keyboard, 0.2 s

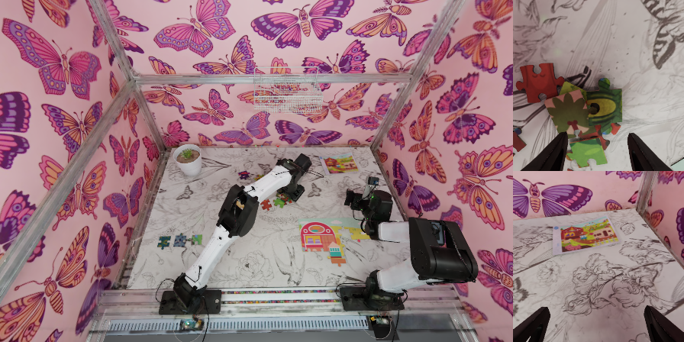R 437 785 524, 12 42 90, 99 3 -14, 92. L 151 831 553, 13 95 27, 76 8 -65, 59. Camera 879, 0 77 63, 100 0 0

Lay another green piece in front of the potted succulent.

L> f1
